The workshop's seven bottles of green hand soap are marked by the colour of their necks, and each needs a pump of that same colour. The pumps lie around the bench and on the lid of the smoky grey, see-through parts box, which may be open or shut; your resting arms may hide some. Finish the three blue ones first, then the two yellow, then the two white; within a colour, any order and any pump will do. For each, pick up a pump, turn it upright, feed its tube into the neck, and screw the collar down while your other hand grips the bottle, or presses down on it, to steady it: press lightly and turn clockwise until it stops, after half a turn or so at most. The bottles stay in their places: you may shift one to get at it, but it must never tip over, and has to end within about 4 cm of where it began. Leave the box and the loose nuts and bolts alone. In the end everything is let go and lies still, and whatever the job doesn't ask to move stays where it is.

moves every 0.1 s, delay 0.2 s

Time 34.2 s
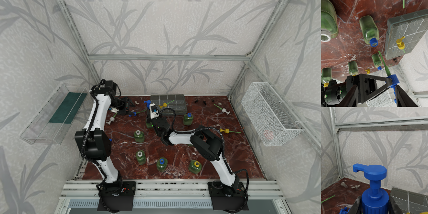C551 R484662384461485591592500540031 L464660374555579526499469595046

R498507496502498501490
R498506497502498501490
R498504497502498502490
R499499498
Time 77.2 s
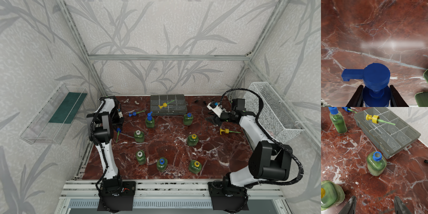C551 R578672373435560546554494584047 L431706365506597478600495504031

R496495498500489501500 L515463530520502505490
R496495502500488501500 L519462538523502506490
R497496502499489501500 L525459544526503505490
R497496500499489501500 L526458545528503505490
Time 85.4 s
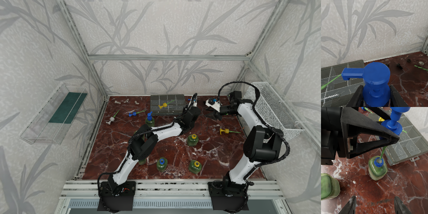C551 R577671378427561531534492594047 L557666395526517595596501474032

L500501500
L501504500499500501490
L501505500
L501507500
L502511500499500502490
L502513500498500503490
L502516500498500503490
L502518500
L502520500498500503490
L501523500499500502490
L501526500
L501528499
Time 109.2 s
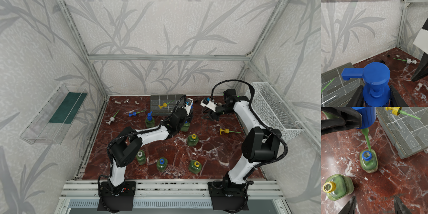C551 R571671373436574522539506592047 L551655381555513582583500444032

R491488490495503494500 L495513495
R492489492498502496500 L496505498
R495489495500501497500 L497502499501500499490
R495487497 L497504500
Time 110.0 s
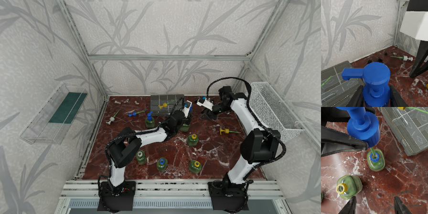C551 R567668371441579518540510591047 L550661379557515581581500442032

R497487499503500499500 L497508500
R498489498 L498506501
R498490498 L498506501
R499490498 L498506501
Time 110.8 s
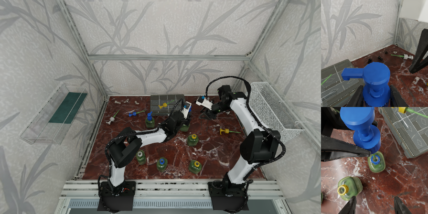C551 R566666371441578519540508592047 L550663379557515581581500442032

L500502500
hold
hold
hold
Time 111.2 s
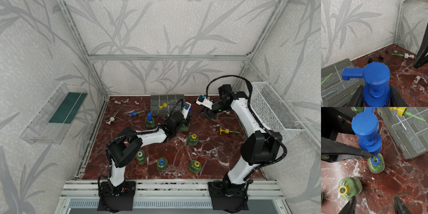C551 R565664370441578520540506592047 L549664379557516580581501442032

L500503500499500501490
L501506501
L501507501
L501509501498500502490
L501508501
L501506501
L501508502498500502490
L501509502
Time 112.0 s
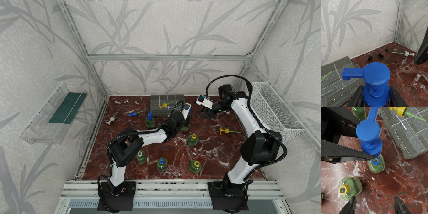C551 R565664370441578520540506592047 L550667379557517580581501442032

L501507501
L501507501498500502490
L502507501
L502507501
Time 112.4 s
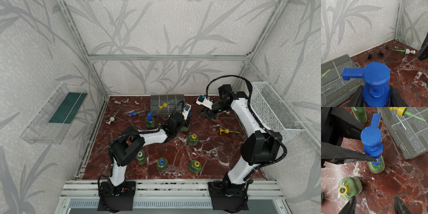C551 R565664370441578520540506592047 L550669380557519580581501442032

L501506501
hold
hold
L501498501
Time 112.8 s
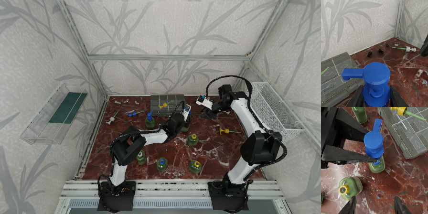C551 R565664370441578520540506592047 L550671380557520580581502442032

L501498501
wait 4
L501498500
L501498500
hold
hold
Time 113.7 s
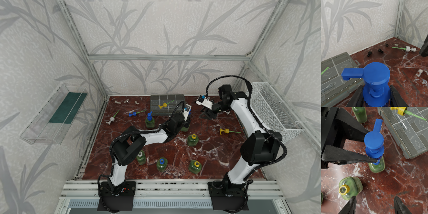C551 R565664370441578520540506591047 L550671380557521580581502442032

hold
L500502500
L499505499
L499507499501500499490
L499509499
L498511499502500497490
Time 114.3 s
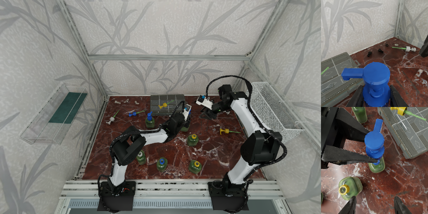C551 R565664370441578520540506592047 L550672380557521580581502442032

L497512497
L496513497
L496512497
L497510497502500497490
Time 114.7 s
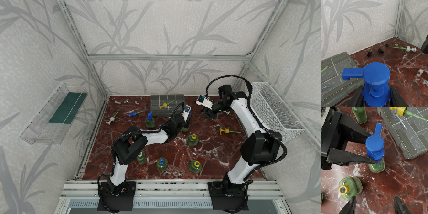C551 R565664370441578520540506592047 L550674380557520580581502442032

L497512498502500497490
L497513498
L497512498
L497511497
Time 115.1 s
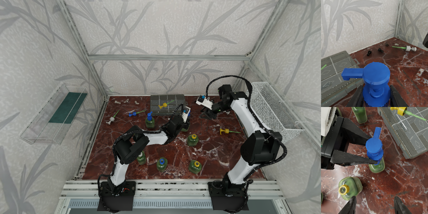C551 R565664370441578520540506592047 L550676380557518580581501442032

L497510497
L497511497
L497513498
L497514498
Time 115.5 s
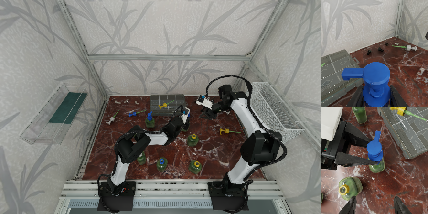C551 R565664370441578520540506592047 L550679380557517580581501442032

L496513497
L496514497
L496513497
L497512498
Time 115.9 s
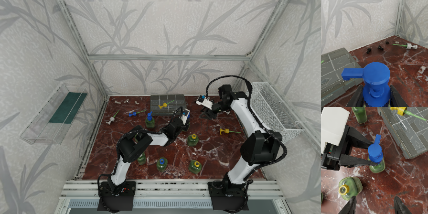C551 R565664370441578520540506592047 L550681380557517580581501442032

L497513497
L497513497
L496514497
L496515497
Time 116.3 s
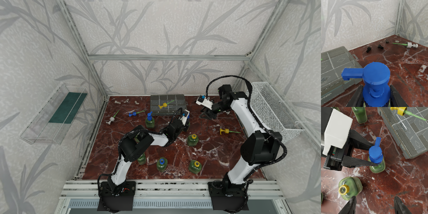C551 R565664370441578520540506592047 L550683380557517580581501442032

L496516497
L496514497
L496514497
L496513497
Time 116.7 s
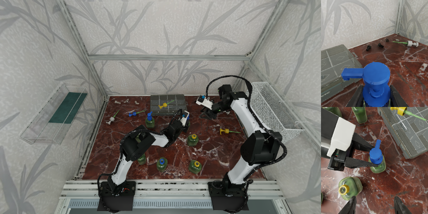C551 R565664370441578520540506592047 L550687380557517580581501442032

L496512497
L496513497
L496514497
L496513497
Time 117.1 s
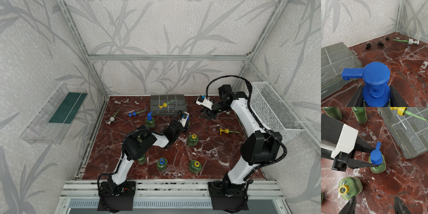C551 R565664370441578520540506592047 L550689380557517580581501442032

L496511497
L495509496
L496506496
L495506496
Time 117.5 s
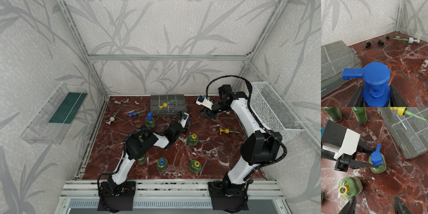C551 R565664370441578520540506592047 L550691380557517580581501442032

L496506497
L496506497
L497506497
L497505498
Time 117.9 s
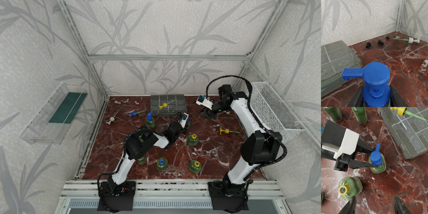C551 R565664370441578520540506592047 L550691380557516580581500442032

L498505499
L499504500
L499503500
L500503500
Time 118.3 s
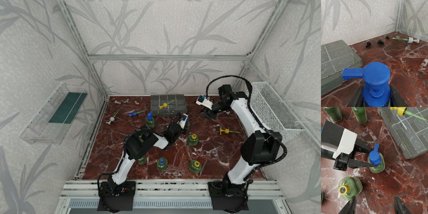C551 R565664370441578520540506592047 L549692379558516580581500442032

L500502500
L500503500
L499503500
L500503500
L500502500
L499502500
L500502500
L500502500
L500502500
L499502500
L499502500
L500502500
L500502500
L500502500499500501529
L500502500499500501529
L500502500499500501526
L501496500
L501491500502500497500
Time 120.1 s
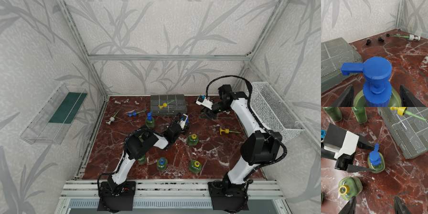C551 R565664370441578520540506592047 L549694379557518580581501442059

L501491500502500497500
L501490500502500497500
R500504501497503494500 L502486496505506495507
R500508501495506488500 L504480491508513493507
R498509503494507482505 L501484484510520492515
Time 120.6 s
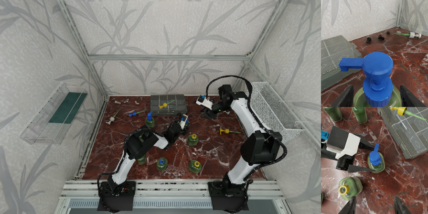C551 R565664370442579520540506591047 L549694379558519579581501441062

R497507505495508477505 L499486480510524492512
R493503508497508474508 L496489482511526491520
R490502508498507472505 L496491485512527491514
R487503509499506472505 L497502491511525492509
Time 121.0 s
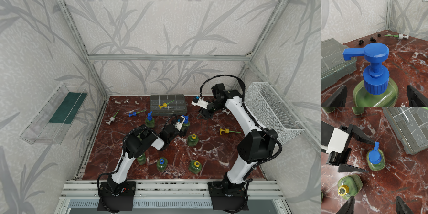C551 R561666371456588518543503590053 L546695375572512568569499428083

R487505508499506472500 L498517494509523495500
R487510509499504476500 L506524496506521497500
R487512509500502480500 L512521498505518497500
R493511507500502485500 L515508500506514496500
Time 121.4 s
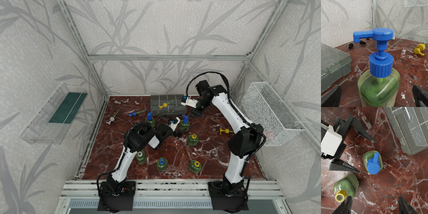C551 R551667374477596518541492591057 L543703375584507554554498416091

R499512505499502488500 L514498500507510496500
R503511504498502491500 L511496501506506497500
R504511504498502493500 L509496503505504498500
R503511503498502494500 L507498504505502498500
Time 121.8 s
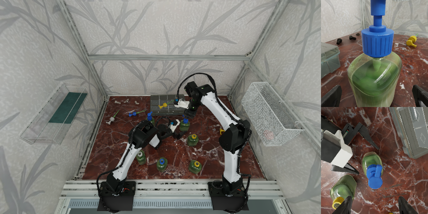C551 R547672376486598516539490591057 L546707376589505545546498411091

R502509502499501495500 L505499504504502499500
R501507502499501496500 L504500503504501499500
R501505502499501496500 L504499503503501499500
R502507503499501496500 L503497503504501499500
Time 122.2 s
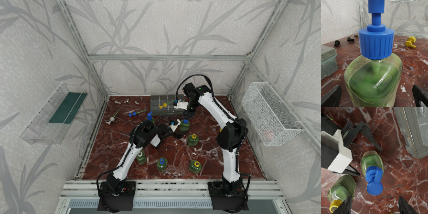C551 R546676376489599513539492592057 L548708376590503544544499410091

R502507502499501496500 L503496502504501499500
R502506502499501496500 L503496501503501499500
R503503502500501496500 L502496502503501499500
R503502502500501496500 L502496502503501499500
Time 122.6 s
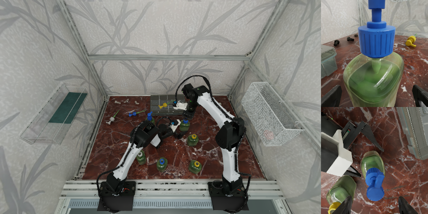C551 R546678376490599511539493592057 L548709377590503544544499410091

R503500501501501497500 L502496501503501499500
R503499501501501497500 L501498500
R503499501501501497500
R503499501501501497500
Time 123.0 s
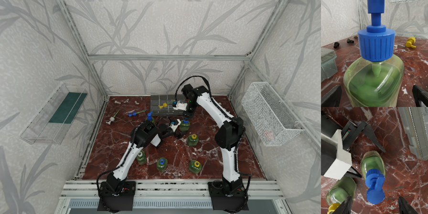C551 R546679377491599511539494592057 L548708377590501543543501410091

R502499501501501497500
R502499501
hold
hold
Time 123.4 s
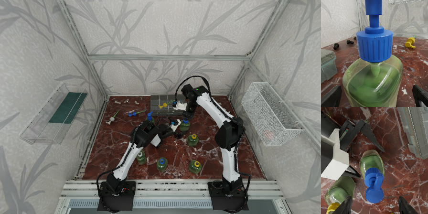C551 R547679377493599512539492592057 L548707377590501543543502410091

hold
hold
hold
hold
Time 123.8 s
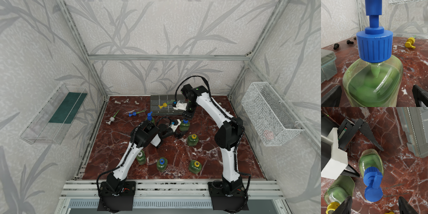C551 R547679377494599512540492591057 L548707377590501543543502410091

hold
R499509500497500499500 L500502501
R498518499495500498500 L500504501
R499518499495500498500 L500504501
R499519498495500498500 L500504501499500501500
R499516498496499498500 L500503500
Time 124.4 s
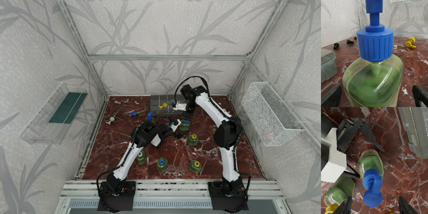C551 R547682377496600509540494592058 L548709377590501543543501410091

R500516498496499498500 L501503501
R500516498496499499500 L501504500
R500514498496499499500 L500504500
R500513498497499499500 L500503499
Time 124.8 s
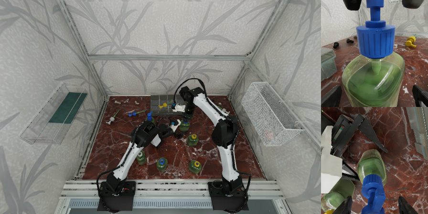C551 R546687377497600505540496592058 L549709377590501543543501410091

R500513498497499499500
R499513498497499499500
R500513497496499499500
R500511497497499499500
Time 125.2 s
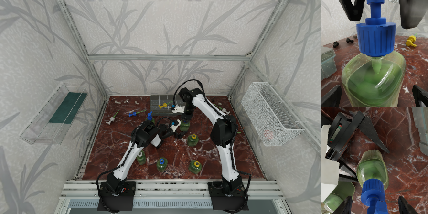C551 R546689377498600503540498592058 L549709377590501543543501410091

R500508498
R499504498
R499503498
R499503498
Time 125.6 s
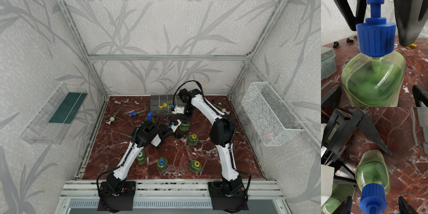C551 R546691377499600502540499592058 L549709377590501543543501410091

R500503498
R500503498
R500503498
R500502498
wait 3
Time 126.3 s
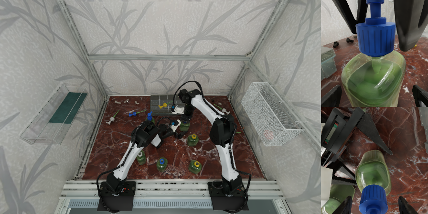C551 R547692377499600501540499592058 L549709377590501543543501410091

R499498500
R499498500500500501461 L500500500500500500460
R499498500500500501461 L499500500500500500460
R499498500500500500479 L499500500500500500470
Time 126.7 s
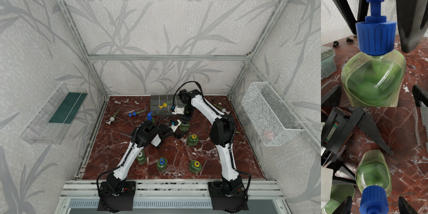C551 R547692377499600501540500592041 L549710377590502543543501410075

R500498501500500500488 L500500500500500500481
R500498501500500500488 L500500500500500500481
R500498501500500500488 L500500500500500500481
R500501500
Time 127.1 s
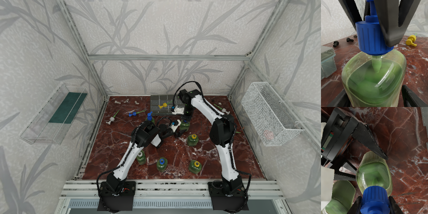C551 R546692377499600501539500592032 L549710377590502543543501410064

R500505499499500499490
R500507499
R500507499
R500507499
R500507499
R500507499
R500507499
R500506499
R500505500
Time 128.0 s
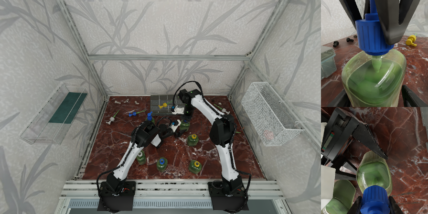C551 R546692377499600500539500592032 L549710377590502543543501410064

R500504500
R500504499
R500504499
R500504500
R500504499498520500490
R500504499498540500490
R500504499498557500490
R500504500498566500490
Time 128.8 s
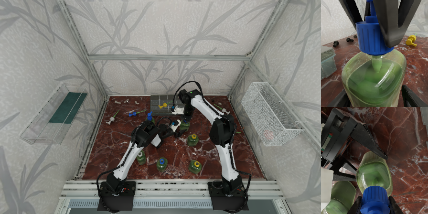C551 R546692377500600501546500589032 L549710377590502543543501410064

R500504500498565501490
R500504500498561500490
R500504500498557500490
R500504500498556500490
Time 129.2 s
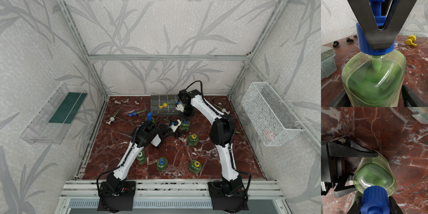C551 R546692377500600501589500545032 L549710377590502543543501410063

R500503500499554501490
R500502500499554501490
R500501500499553501490
R500501499499554501490
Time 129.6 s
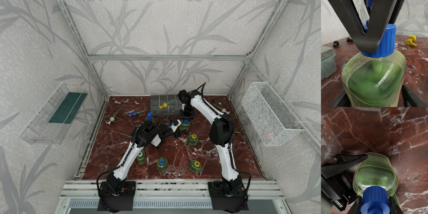C551 R546693378500600501600500496032 L549710377590502543543501410063

R500501499499554501490
R500501500499554501490
R500501499499553500490
R500501499499553501490
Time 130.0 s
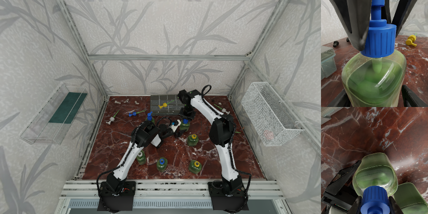C551 R546693378501600501586500449032 L549710377590502543543501410063

R499501500499553501490
R499501500499553501490
R499501500499554501490
R499501500499554501490
